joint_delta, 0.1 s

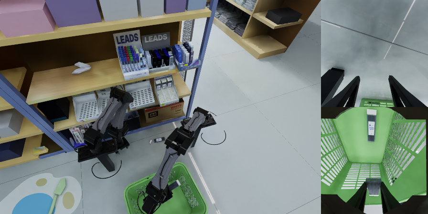R joints 130 157 115 -63 -5 27, -284 -5 197, 10 -28 -96, 98 21 4, 32. L joints -44 164 32 41 5 -65, 92 207 60, -10 -3 -99, 35 -94 -1, 64. Camera -455 80 1191, 59 -18 -79, -29 -96 0

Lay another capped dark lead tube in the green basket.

R500616555591486543468 L500494500502495501499
